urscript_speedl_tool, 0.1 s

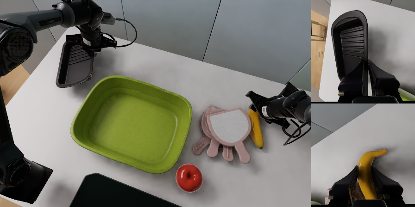R 360 677 340, -2 89 45, 75 31 -58, 35. L -232 606 541, -23 96 15, 97 23 6, 9. Camera 700, 0 88 47, 100 0 0

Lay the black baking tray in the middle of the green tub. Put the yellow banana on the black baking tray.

speedl(in_tool([0.000, 0.000, 0.000, 0.00, 0.00, 0.00]), a=5) # right
rq_move(188) # right
speedl(in_tool([0.000, 0.000, 0.000, 0.00, 0.00, 0.00]), a=5) # left
rq_move(255) # left
